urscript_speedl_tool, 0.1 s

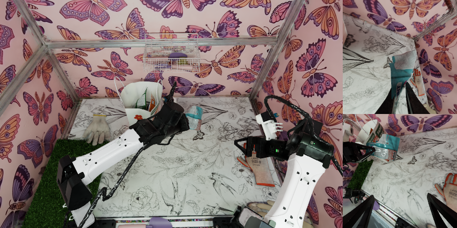R 267 584 340, -53 62 58, 85 42 32, 94. L 53 622 465, 49 57 66, 82 -56 -12, 17. Camera 898, 0 78 63, 100 0 0

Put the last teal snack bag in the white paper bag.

speedl(in_tool([0.000, 0.000, 0.000, 0.00, 0.00, 0.00]), a=5) # right
rq_move(0) # right
speedl(in_tool([0.136, -0.075, -0.164, 0.14, 0.14, 0.43]), a=5) # left
rq_move(228) # left
